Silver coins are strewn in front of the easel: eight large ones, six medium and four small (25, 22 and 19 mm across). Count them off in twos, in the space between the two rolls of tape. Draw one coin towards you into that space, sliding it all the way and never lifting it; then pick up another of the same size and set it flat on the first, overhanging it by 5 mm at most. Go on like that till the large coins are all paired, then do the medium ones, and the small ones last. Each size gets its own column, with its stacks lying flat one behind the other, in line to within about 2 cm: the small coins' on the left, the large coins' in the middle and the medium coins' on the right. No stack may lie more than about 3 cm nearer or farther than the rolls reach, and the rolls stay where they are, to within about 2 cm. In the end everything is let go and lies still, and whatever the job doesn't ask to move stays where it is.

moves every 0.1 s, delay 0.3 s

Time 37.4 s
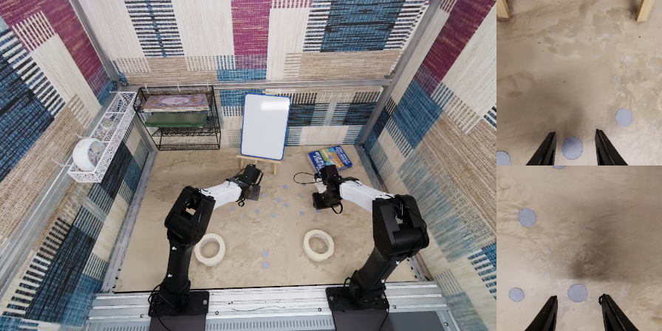C551 R572717372495596526598501518040 L498717389516584551597497475039

R500505498497500500500
R500511496495500500500
R500515494494500499500
R500515494494500499500
R500510495496500499500
R500509496496500499500
R500506497497500500500
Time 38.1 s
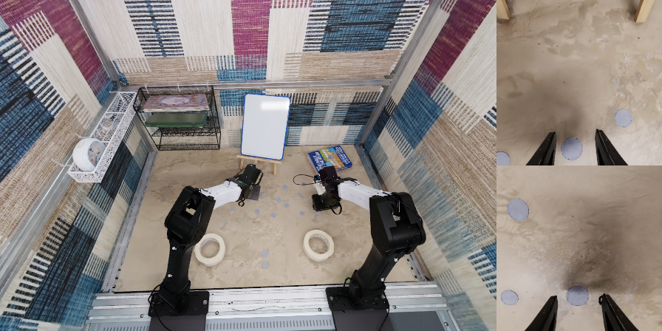C551 R572722370495598521598501517040 L498717389516584551597497475039

R500506497
R500503498
R500502499
R500502498
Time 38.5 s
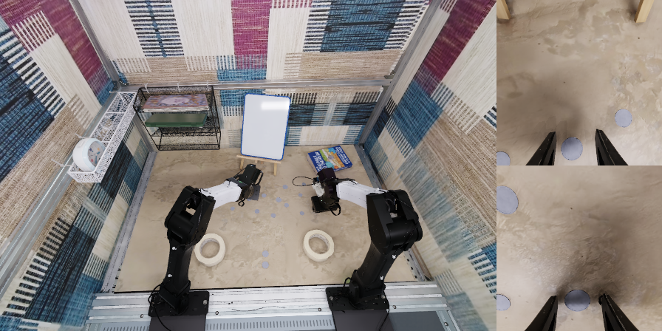C551 R573724369495598519598501517040 L498717389516584551597497475039

R500502498
R500502498
R500502499
R500502498
R500502499
R500502499
R500502499
R500502499
R500501499
R500501499
R500501499499500500476
R500501499499500500476
R498501498499500500487
R498501498499500500493
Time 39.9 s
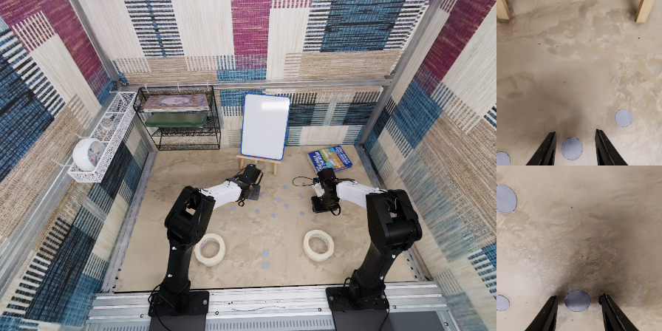C551 R573724369496598519599501517029 L498717389516584551597497475039

R498501498499500500493
R498501498499500500493
R498488502503500501490
R498475506507500501490
R497463508511500502490
R495452511515500502490
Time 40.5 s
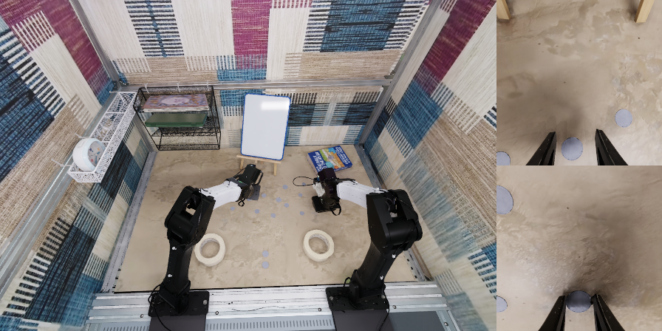C551 R573724369496598519599501517024 L498717389516584551597497475039

R490452508516500502490
R484460501514500502490
R470475486509500503490
R459482476507500503490
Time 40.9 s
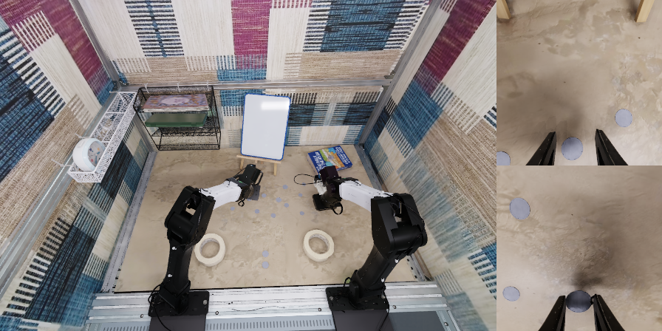C551 R572716371493596527598502518024 L497717389516585551597497475039

R446484468507500504490
R440482466507501505490
R439481465507502506490
R439481466506504507490
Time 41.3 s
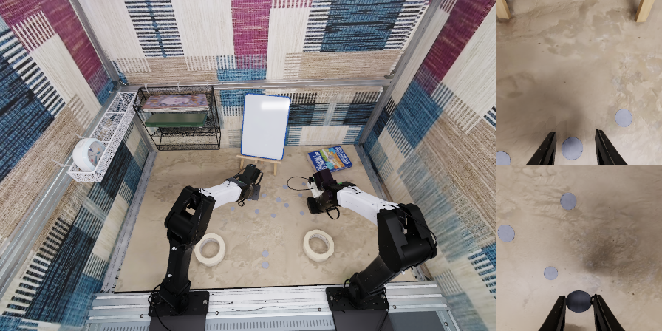C551 R559714361489596527597505524024 L497717389516585551597497475039

R440483464505505507490
R441484462504506506490
R441485461503506506490
R441485462502506505490
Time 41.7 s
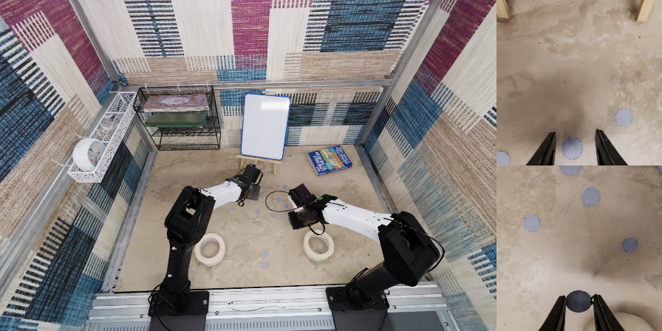C551 R537713346483595525595509530024 L497718389516585551597497475039

R445485469501507504490
R450485474502507504490
R467493484502507501490
R479502490502507498490
